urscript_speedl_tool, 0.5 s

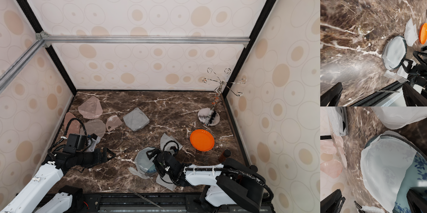R -25 839 313, -58 62 52, 46 78 -42, 94. L -248 777 293, 56 78 30, 80 -60 6, 94. Camera 893, 1 78 63, 100 -2 0

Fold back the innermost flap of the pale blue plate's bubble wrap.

speedl(in_tool([-0.004, -0.079, -0.019, 0.00, 0.00, 0.00]), a=5) # right
rq_move(10) # right
speedl(in_tool([0.000, 0.000, 0.000, 0.00, 0.00, 0.00]), a=5) # left
rq_move(11) # left
